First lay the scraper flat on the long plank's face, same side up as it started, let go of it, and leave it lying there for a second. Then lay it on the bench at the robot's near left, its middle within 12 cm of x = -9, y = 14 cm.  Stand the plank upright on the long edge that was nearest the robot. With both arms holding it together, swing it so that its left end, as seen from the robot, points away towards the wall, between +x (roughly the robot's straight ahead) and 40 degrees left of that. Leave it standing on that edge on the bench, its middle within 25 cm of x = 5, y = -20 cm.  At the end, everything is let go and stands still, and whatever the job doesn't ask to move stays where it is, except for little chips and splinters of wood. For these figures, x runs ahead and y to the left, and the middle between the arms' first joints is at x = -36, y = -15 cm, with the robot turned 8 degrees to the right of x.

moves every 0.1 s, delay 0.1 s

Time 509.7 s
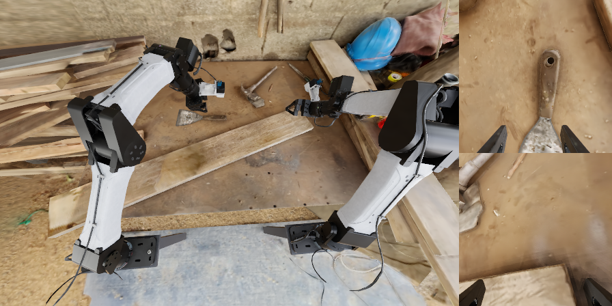C564 R577640371459572557591535521095 L476626362532592522503522403054

L502519497496502500500
L502519499496501499500
L502519499497501499500
L501517499
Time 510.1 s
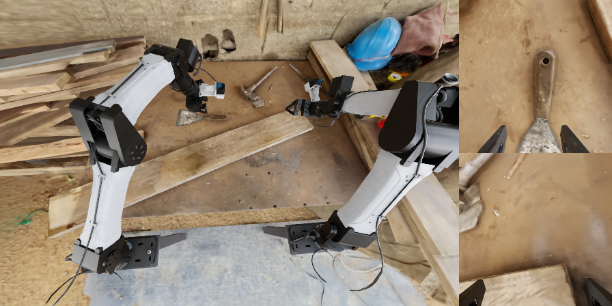C564 R577640371459572557591535521095 L477627362533592520502521402054

L500512500
L500508501
L500506500
L500504500
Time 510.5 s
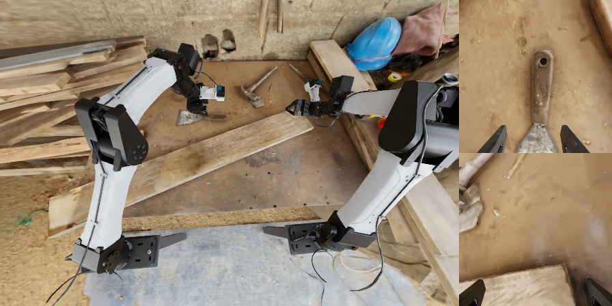C564 R577640371459572557591535521095 L477630361533593518501519402054

hold
hold
hold
hold
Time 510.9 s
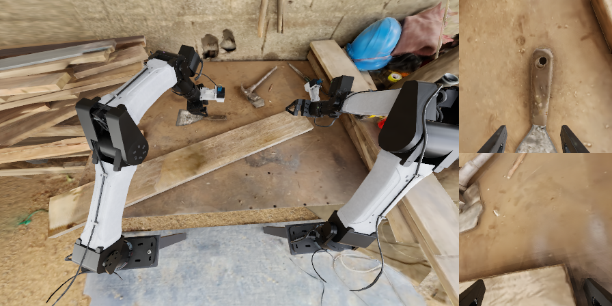C564 R577640371459572557591535521095 L477631361533593518501519402054

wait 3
L500505500
L501512500500501500500
L501522500500502501500
L503526502500503500500
L504525504501503500500
